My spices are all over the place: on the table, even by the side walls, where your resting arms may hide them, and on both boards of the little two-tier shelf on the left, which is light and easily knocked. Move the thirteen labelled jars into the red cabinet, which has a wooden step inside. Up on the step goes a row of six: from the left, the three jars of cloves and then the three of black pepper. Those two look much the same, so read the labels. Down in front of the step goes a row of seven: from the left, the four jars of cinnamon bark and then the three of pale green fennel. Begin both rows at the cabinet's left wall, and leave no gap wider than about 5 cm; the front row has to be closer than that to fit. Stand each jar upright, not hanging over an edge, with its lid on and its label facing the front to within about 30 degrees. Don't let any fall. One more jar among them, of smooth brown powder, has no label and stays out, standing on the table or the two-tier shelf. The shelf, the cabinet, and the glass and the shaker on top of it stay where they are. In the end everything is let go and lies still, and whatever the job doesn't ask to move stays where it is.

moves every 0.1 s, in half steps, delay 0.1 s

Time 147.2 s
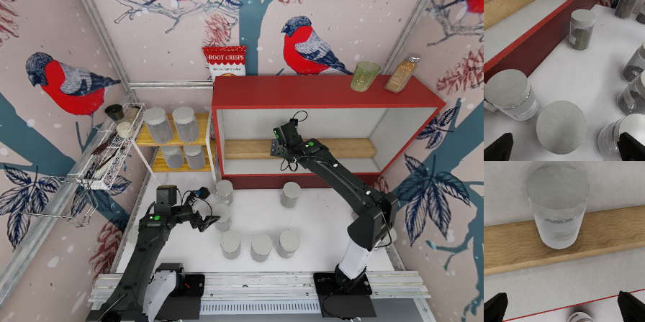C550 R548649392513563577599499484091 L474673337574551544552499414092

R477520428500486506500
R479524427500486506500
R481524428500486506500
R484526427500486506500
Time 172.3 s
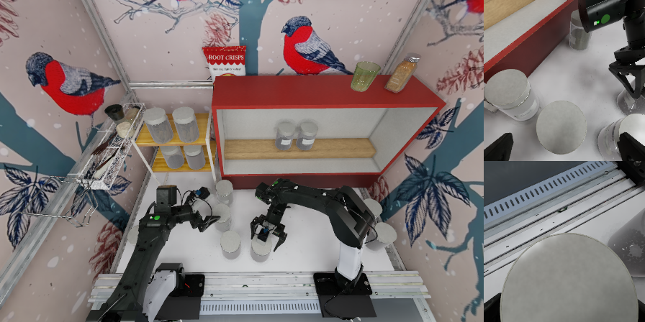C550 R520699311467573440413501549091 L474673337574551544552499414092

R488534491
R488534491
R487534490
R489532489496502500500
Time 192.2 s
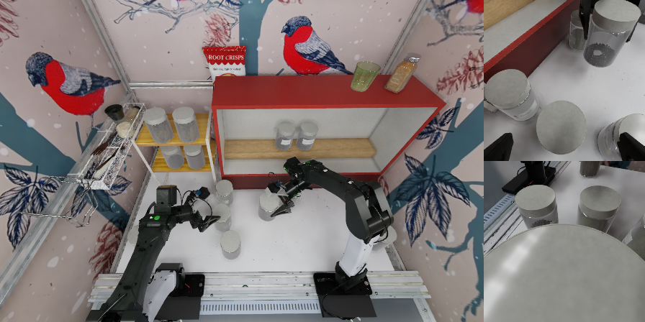C550 R525683344421553468464502593080 L474673337574551544552499414092

R556436554505550504500
R557440557507550503500
R561446559507550503500
R562448561508550501500
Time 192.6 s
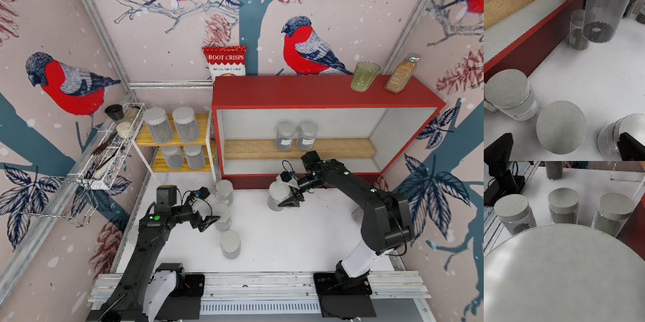C550 R536673352415552491491502600080 L474673337574551544552499414092

R567452565508552501500
R569456566511552500500
R572460567511552500500
R573460570511552500500
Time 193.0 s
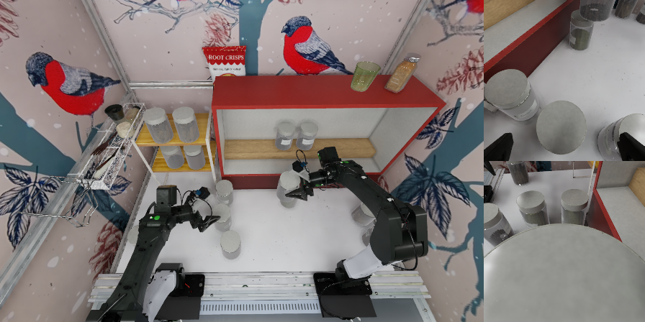C550 R546668361415552513516502599080 L474673337574551544552499414092

R575460571513554499500
R578460570513554499500
R579458568516556498500
R582454571516556498500
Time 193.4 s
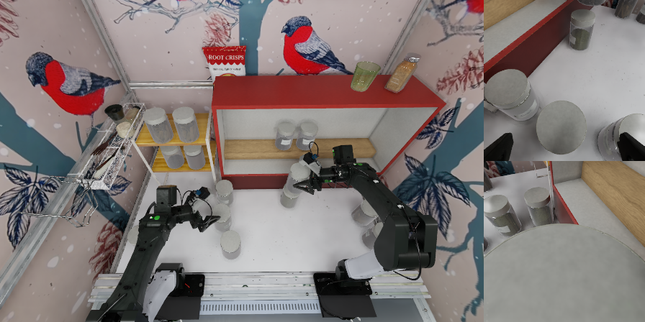C550 R558665369422552534541502591080 L474673337574551544552499414092

R583452572518556498500
R585448573520558499500
R584440570522558498500
R583430567525558497500
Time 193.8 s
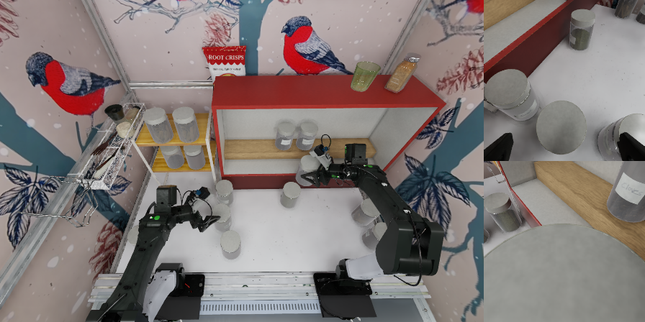C550 R567663376432553550560502580080 L474673337574551544552499414092

R587430569525560497500
R593432574522562498500
R600434574522564498500
R602430575522564498500
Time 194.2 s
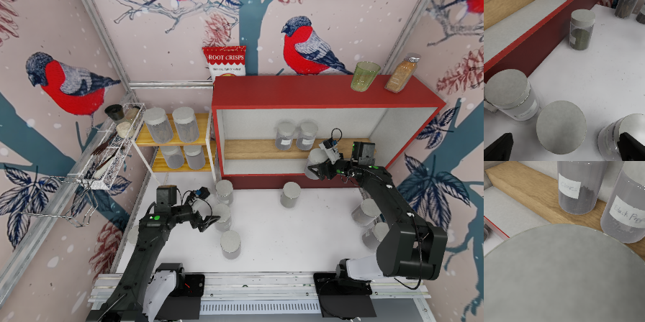C550 R578660383447553566579501562080 L474673337574551544552499414092

R605424578525564497500
R606422579525564497500
R609426578525564497500
R612426575525564497500
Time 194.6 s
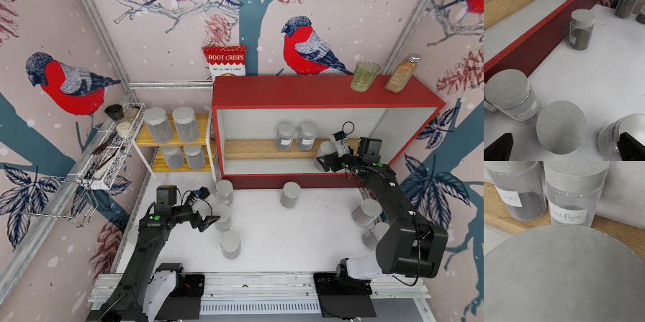C550 R592657392470554579593500536080 L474673337574551544552499414092

R610424576526560495500
R606420579527554496500
R585422590527542496500
R566426599527532496500
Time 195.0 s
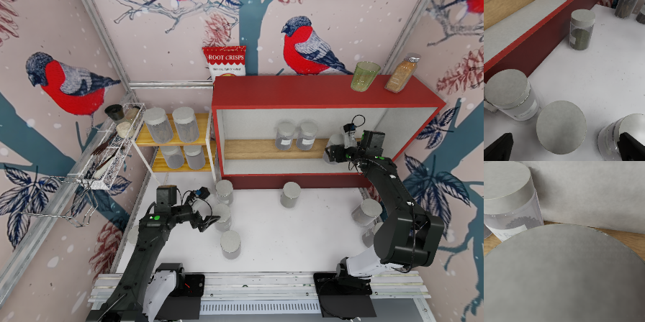C550 R602655400486554583599500516080 L474673337574551544552499414092

R540436604526522495500
R524446602522516494500
R514452600524512494500
R504454598524510494500
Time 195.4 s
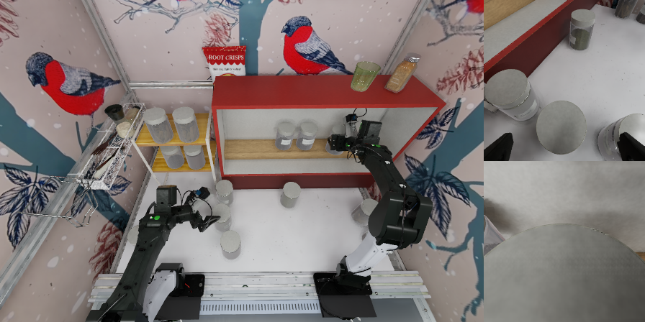C550 R607654414493553585600500508080 L474673337574551544552499414092

R502464591524508494500
R507466587526508495500
R512458563526508495500
R510464539519506497500
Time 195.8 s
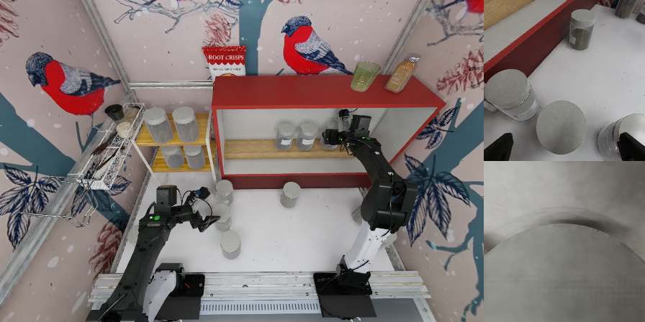C550 R605658426492553584600500509080 L474673337574551544552499414092

R505464519514504497500
R503466514512502498500
R502476512507500498500
R502480512504500500500
